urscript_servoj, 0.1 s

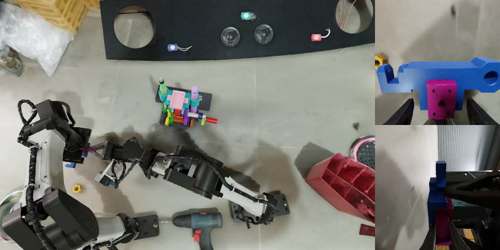R joints 59 143 77 64 -15 -90, 281 327 88, 27 96 -3, 2 2 100, 15. L joints 20 97 71 -60 -7 -55, 289 358 100, 2 15 -99, 97 -26 -1, 68. Camera 87 17 829, 30 -5 -95, -15 -99 0
servoj([1.0300, 2.4887, 1.3495, 1.1126, -0.2703, -1.5626]) # right
rq_move(213) # right
servoj([0.3474, 1.6931, 1.2368, -1.0440, -0.1299, -0.9599]) # left
rq_move(72) # left

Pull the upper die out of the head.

servoj([1.0301, 2.4858, 1.3485, 1.1236, -0.2701, -1.5656]) # right
rq_move(255) # right
servoj([0.3334, 1.6571, 1.3656, -1.2686, -0.1331, -0.9736]) # left
rq_move(71) # left
